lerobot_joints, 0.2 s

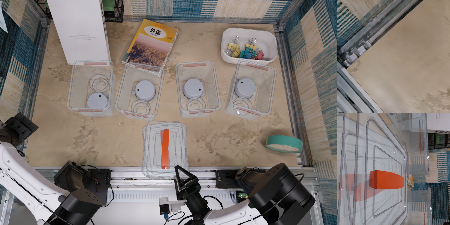R joints 126 95 40 -49 74 25, 13 -47 102, 81 51 -28, 33 0 95, 87. L joints 53 54 62 -73 3 2, 130 459 210, 27 31 -91, 76 -65 1, 87. Camera 1 3 877, 30 -2 -96, 0 -100 3
{"right_j1.pos": 126.0, "right_j2.pos": 95.3, "right_j3.pos": 39.5, "right_j4.pos": -49.4, "right_j5.pos": 73.6, "right_j6.pos": 24.9, "right_grip.pos": 99, "left_j1.pos": 53.0, "left_j2.pos": 54.1, "left_j3.pos": 61.8, "left_j4.pos": -73.0, "left_j5.pos": 3.2, "left_j6.pos": 2.3, "left_grip.pos": 98}

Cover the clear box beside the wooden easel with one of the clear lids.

{"right_j1.pos": 126.0, "right_j2.pos": 94.5, "right_j3.pos": 39.3, "right_j4.pos": -48.1, "right_j5.pos": 73.9, "right_j6.pos": 24.1, "right_grip.pos": 100, "left_j1.pos": 53.0, "left_j2.pos": 54.1, "left_j3.pos": 61.8, "left_j4.pos": -73.0, "left_j5.pos": 3.2, "left_j6.pos": 2.3, "left_grip.pos": 97}
